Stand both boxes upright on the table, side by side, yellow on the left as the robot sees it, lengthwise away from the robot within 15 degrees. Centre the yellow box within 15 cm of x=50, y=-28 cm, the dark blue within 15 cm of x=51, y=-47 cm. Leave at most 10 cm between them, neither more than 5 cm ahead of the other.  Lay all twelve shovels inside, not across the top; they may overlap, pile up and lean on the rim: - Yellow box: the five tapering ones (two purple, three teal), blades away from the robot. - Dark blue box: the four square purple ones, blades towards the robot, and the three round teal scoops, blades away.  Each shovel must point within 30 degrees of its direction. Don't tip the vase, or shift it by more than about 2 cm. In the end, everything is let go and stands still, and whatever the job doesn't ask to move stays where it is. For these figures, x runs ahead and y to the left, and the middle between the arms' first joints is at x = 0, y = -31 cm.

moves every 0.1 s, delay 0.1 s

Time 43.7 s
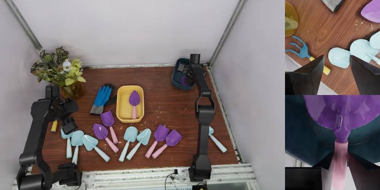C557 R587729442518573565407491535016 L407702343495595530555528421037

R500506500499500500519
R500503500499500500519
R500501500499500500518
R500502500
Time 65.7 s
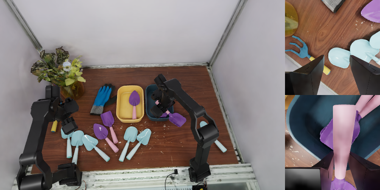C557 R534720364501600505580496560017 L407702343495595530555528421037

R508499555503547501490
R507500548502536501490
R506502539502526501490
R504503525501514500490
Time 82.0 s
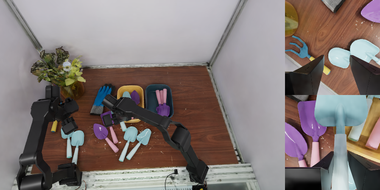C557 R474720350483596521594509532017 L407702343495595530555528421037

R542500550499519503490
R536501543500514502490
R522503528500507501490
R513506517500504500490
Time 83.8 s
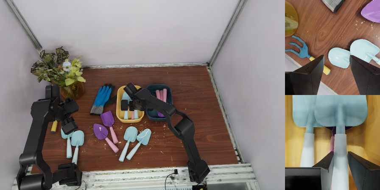C557 R492736373486596525599513505017 L407702343495595530555528421037

R500502500500499501519
R500502499500500500518
hold
hold
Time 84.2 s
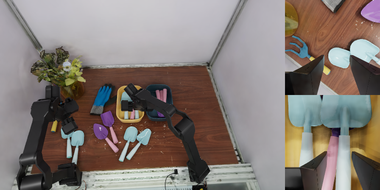C557 R492737372485596524599514506036 L407702343495595530555528421037

hold
hold
R500494500
R499489499
R494476494499499500500
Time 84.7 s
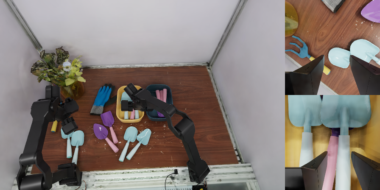C557 R492736372485596524599514506035 L407702343495595530555528421037

R489468488499498500500
R475466475498493501500
R465471465496490501500
R459481457494487500506
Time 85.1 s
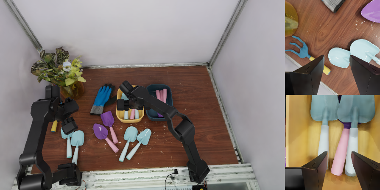C557 R485724366484596522598514511035 L407702343495595530555528421037

R457488455494485500506
R456495456494485499500
R456499455494485499500
R463507463496489499500
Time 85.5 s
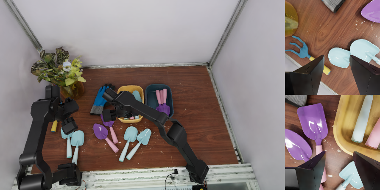C557 R468720348481598510594515529041 L407702343495595530555528421037

R470513470497492500500
R483516484498496500500
R493514494
R498507499
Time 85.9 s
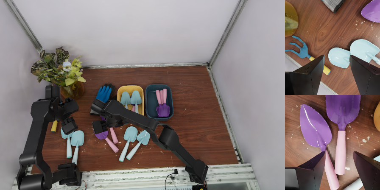C557 R458725337481598504591516539041 L407702343495595530555528421037

R499502500
hold
hold
hold
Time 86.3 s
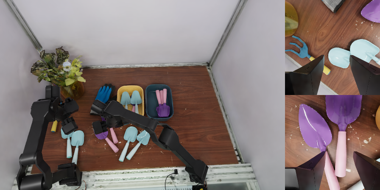C557 R458726337481598504591516538041 L407702343495595530555528421037

hold
R500507500500500499500
R500512499499500498500
R499523499
R499530499499500498500
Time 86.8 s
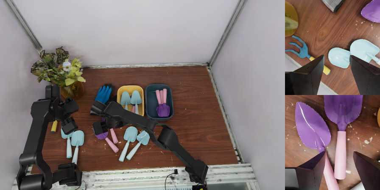C557 R458729337483598503591515538041 L407702343495595530555528421037

R499529499
R500524500
R500514500
R500509500
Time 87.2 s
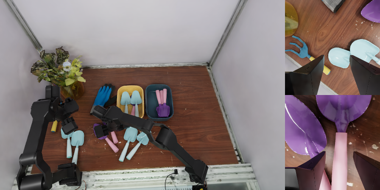C557 R458740336484599502591514538041 L407702343495595530555528421037

R500504500500501500460
R500502500500501500460
R500501500500500500474
R500501500500500499484
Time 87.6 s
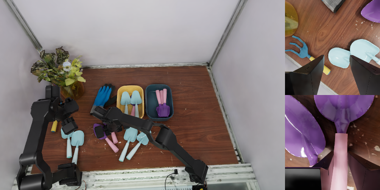C557 R458741336484599503592514538017 L407702343495595530555528421037

R500501500500500499484
R500500500500500500484
hold
hold
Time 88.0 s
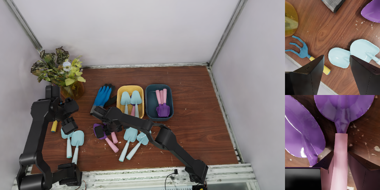C557 R458741336484599503592514538017 L407702343495595530555528421037

hold
hold
R500494500
R501487500
R506470503501497500490
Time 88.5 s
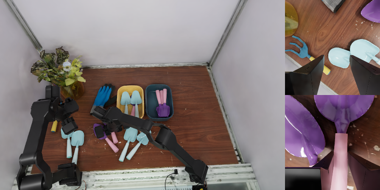C557 R458740336485599502592513538017 L407702343495595530555528421037

R510457506501495500490
R525452516504484499490
R538453524507473497490
R544467529509463496490
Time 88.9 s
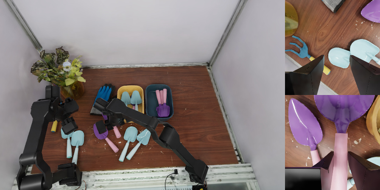C557 R464725341485599503585511551017 L407702343495595530555528421037

R545479530510458495490
R544491529509455494490
R542496527509453493490
R539497526509453493490
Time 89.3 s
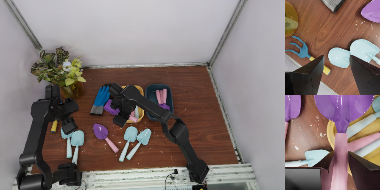C557 R482717353488599505542500591017 L407702343495595530555528421037

R538499525508453493490
R537499526507453493490
R537499525506454493490
R538499525506453492490
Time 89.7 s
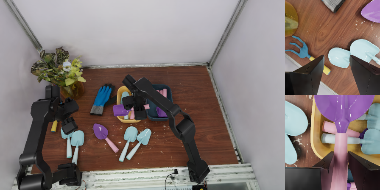C557 R497717363491599507477491597017 L407702343495595530555528421037

R538500524506453492490
R539500525505454492490
R540500527504454492490
R542500529503454492490
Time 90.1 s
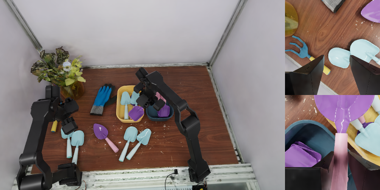C557 R512717374494600508423491563017 L407702343495595530555528421037

R545501530503455492490
R543502528502463493490
R539503526501470494490
R526504518501482497490
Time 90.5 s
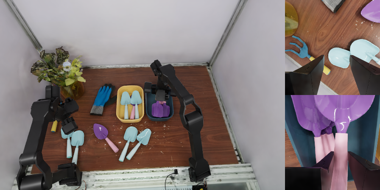C557 R529718385498600508401497511017 L407702343495595530555528421037

R516506511501490498490
R506503505500496499490
R502501502
hold
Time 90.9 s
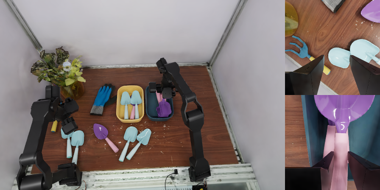C557 R535720389499600507400499497017 L407702343495595530555528421037

hold
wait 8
R499507500
R499515500498500500490
R500522501497500499490
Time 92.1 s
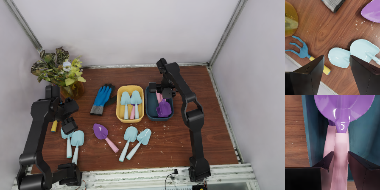C557 R535721389499600507400499497017 L407702343495595530555528421037

R500526500
R500520500
R500513500
R500504501500500500519
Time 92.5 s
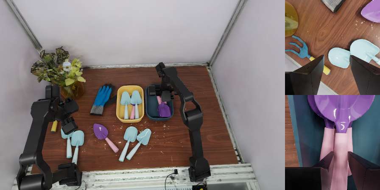C557 R535730389499600505400500496017 L407702343495595530555528421037

R500502500500500500519
R500501500500500500517
hold
hold
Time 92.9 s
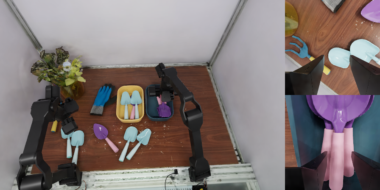C557 R535731389499600505400500496035 L407702343495595530555528421037

hold
hold
R499494498
R498488497
R489481485499502501500
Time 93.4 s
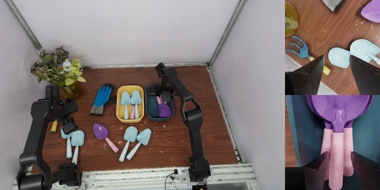C557 R534730389499600505400500496034 L407702343495595530555528421037

R480478473499503502500
R468484457497505503500
R460489448497506504500
R456496443495508504505
